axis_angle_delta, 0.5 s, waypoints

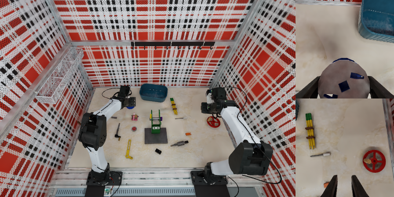R 363 -327 196, 53 -1 -85, -6 -100 -2, 22. L 481 188 126, 61 -9 -79, -4 -100 8, 74. Camera -125 52 895, 64 0 -77, -1 -100 0

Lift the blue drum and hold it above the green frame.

right position: -0.5 6.8 3.9; rotation: 0.66 0.31 0.69 11.7; gripper: 4.1
left position: -5.0 -7.8 9.1; rotation: -0.20 -0.61 -0.76 36.9; gripper: 6.2
